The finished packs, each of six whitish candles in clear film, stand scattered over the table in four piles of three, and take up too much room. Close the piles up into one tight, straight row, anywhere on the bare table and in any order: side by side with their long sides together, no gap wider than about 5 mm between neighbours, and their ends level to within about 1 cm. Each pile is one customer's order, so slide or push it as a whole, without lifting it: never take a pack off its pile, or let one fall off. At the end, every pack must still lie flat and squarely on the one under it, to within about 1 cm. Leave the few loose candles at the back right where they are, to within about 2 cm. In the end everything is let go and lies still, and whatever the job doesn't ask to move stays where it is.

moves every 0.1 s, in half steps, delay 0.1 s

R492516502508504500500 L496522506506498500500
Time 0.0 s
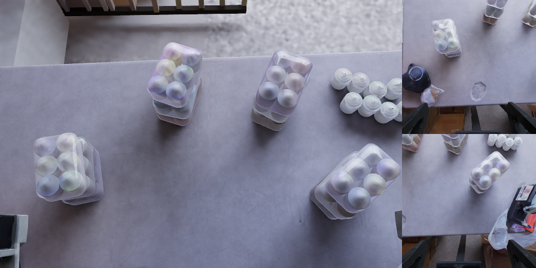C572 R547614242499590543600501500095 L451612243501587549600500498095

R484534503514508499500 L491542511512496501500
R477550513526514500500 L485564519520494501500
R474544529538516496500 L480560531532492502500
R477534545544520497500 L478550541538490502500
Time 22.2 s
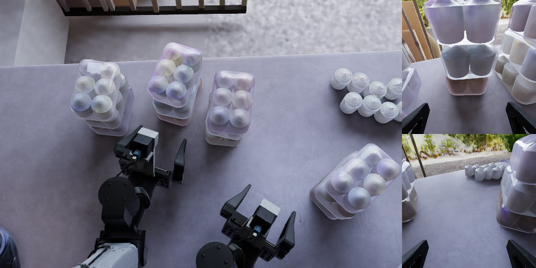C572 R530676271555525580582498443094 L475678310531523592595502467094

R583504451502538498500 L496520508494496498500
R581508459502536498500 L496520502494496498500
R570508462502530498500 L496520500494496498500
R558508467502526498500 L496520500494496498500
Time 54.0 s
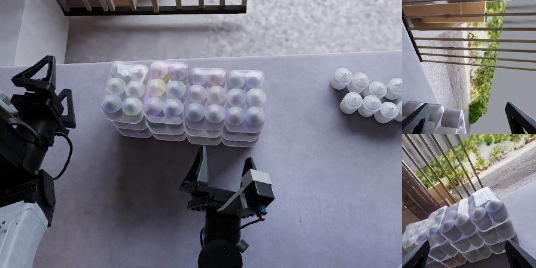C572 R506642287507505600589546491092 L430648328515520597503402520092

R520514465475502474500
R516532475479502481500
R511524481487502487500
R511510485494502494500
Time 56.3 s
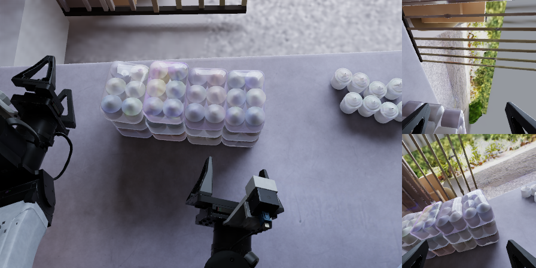C572 R509644282509515598593534486094 L430648328515520597503402520092

hold
hold
hold
hold
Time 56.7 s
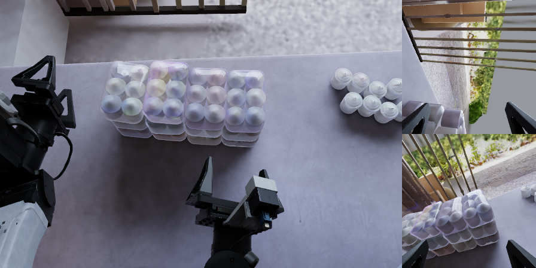C572 R509644282509515598593534486094 L430648328515520597503402520092

hold
hold
hold
hold
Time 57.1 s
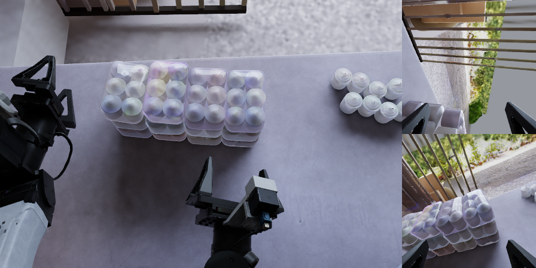C572 R509644282509515598593534486094 L430648328515520597503402520092

done
